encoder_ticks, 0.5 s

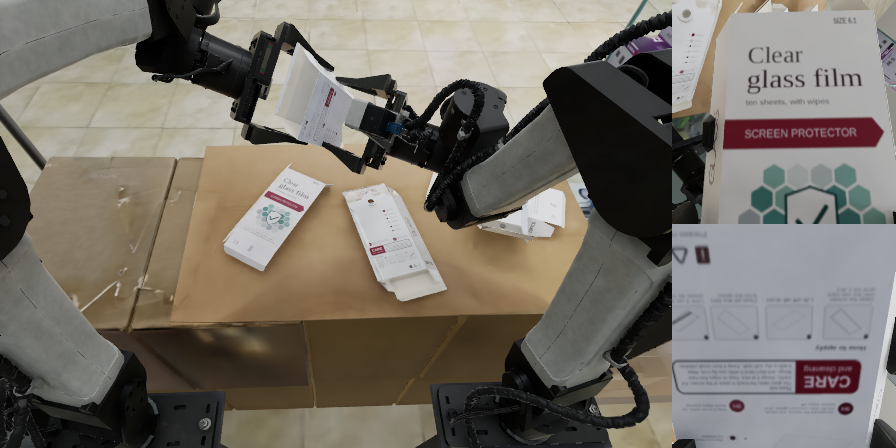R joints 14 102 34 77 -51 -38, 354 -14 199, 41 91 9, 63 -35 70, 82. L joints -13 99 83 -51 60 -65, 333 15 231, 1 -89 -46, 62 -36 70, 92. Camera -82 4 550, 58 -3 -82, -4 -100 2
2212,3213,2432,2924,1464,1617,82,1904,3169,2991,1471,2728,1310,92

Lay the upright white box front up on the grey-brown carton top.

2212,3213,2432,2924,1463,1613,76,1904,3169,2991,1474,2731,1308,79
